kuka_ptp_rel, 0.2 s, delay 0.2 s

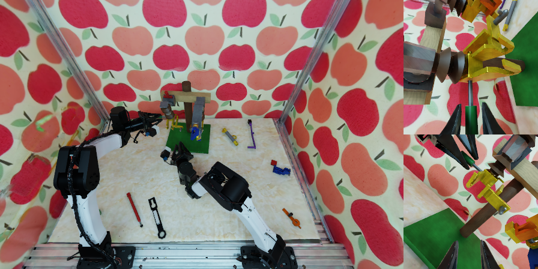R joints 50 135 67 76 35 -47, 440 59 123, 96 24 10, 11 -72 68, 28. L joints -1 122 85 23 56 91, 550 160 208, 54 -83 -12, -20 1 -98, 26. Camera -59 -56 798, 65 0 -76, 0 -100 0

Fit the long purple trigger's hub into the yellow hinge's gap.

R: GRIP(28.8)
L: PTP_REL {A1 -0.05, A2 0.00, A3 0.00, A4 0.00, A5 -0.01, A6 0.00}
L: GRIP(26.3)
